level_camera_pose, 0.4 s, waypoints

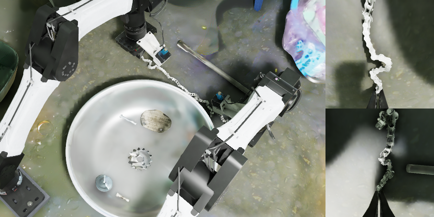R 212 895 369, -9 100 4, 62 3 78, 6. L -69 890 624, 3 100 -4, -68 -1 -73, 6. Camera 911, 0 89 45, 100 0 0
R553724342491600504562503578006 L483722406503600496432499427006

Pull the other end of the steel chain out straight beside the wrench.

R555722341498600500565501576000 L481723406500600499434500425000
